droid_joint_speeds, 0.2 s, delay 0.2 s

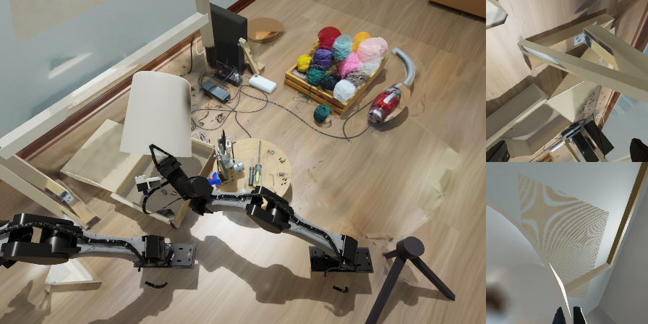R joints 72 157 124 74 20 -111, 262 314 421, 54 57 63, -48 -40 78, 8. L joints 102 124 118 -88 40 -28, 22 727 293, 64 8 -77, 56 64 53, 93. Camera -169 21 1076, 51 2 -86, 2 -100 -1

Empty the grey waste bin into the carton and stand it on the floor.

[-0.06, -0.23, 0.11, -0.62, 0.30, 0.77, 1.00, 0.00, 0.00, 0.00, 0.00, 0.00, 0.00, 0.00]
